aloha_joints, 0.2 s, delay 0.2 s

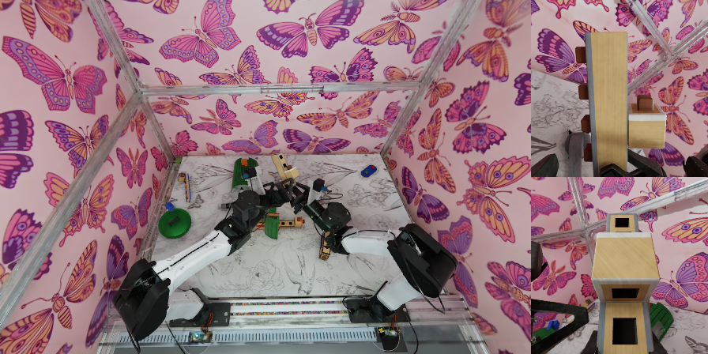R joints 39 92 36 68 -1 13, 355 -19 258, 75 63 20, 66 -72 -22, 31. L joints -42 76 49 24 -6 -46, 340 21 294, 80 -59 -7, -38 -59 71, 94. Camera -105 73 888, 62 0 -78, -2 -100 -1
[-0.733, 1.330, 0.849, 0.411, -0.106, -0.795, 1.00, 0.679, 1.613, 0.633, 1.186, -0.022, 0.221, 0.33]

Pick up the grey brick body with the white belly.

[-0.718, 1.451, 0.916, 0.499, -0.098, -0.811, 1.00, 0.679, 1.613, 0.632, 1.186, -0.022, 0.221, 0.00]
